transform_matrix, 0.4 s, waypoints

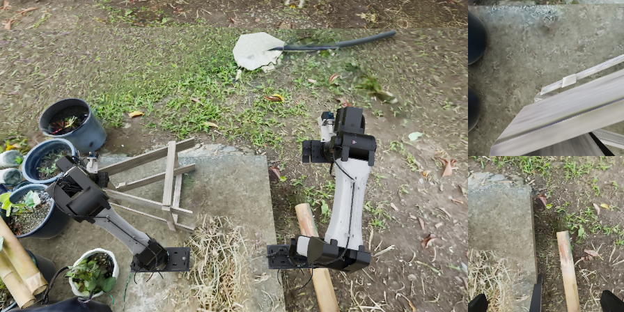R 272 -300 808, 44 -2 -90, -3 -100 0, 95. L 338 568 489, 39 12 -91, 3 -99 -12, 57. Camera -104 -20 1483, 48 -1 -88, -2 -100 0
right matrix: 0.899 -0.035 0.437 0.272 -0.030 -0.999 -0.018 -0.300 0.438 0.003 -0.899 0.808; gripper: 0.095
left matrix: 0.921 0.029 0.388 0.338 -0.021 -0.992 0.122 0.568 0.388 -0.121 -0.914 0.489; gripper: 0.057

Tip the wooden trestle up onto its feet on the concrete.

right matrix: 0.899 -0.035 0.437 0.272 -0.030 -0.999 -0.018 -0.300 0.437 0.003 -0.899 0.808
left matrix: 0.897 0.022 0.441 0.363 -0.113 -0.954 0.277 0.549 0.427 -0.299 -0.853 0.585; gripper: 0.017
